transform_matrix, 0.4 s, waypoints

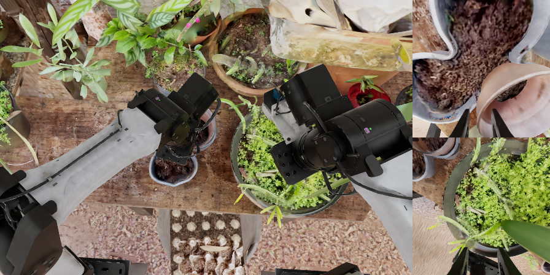R 232 -151 221, 17 9 -98, 50 -86 1, 35. L 295 56 95, 17 -6 -98, 95 -25 18, 27. Camera 51 -7 797, 35 2 -94, 5 -100 0
right matrix: 0.848 0.502 0.172 0.232 0.495 -0.865 0.088 -0.151 0.192 0.010 -0.981 0.221; gripper: 0.035
left matrix: 0.260 0.951 0.168 0.295 0.966 -0.253 -0.061 0.056 -0.016 0.178 -0.984 0.095; gripper: 0.027

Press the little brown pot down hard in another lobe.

right matrix: 0.848 0.503 0.170 0.232 0.495 -0.864 0.087 -0.151 0.191 0.010 -0.982 0.221; gripper: 0.036
left matrix: 0.251 0.953 0.167 0.298 0.968 -0.247 -0.043 0.057 0.000 0.172 -0.985 0.084; gripper: 0.016
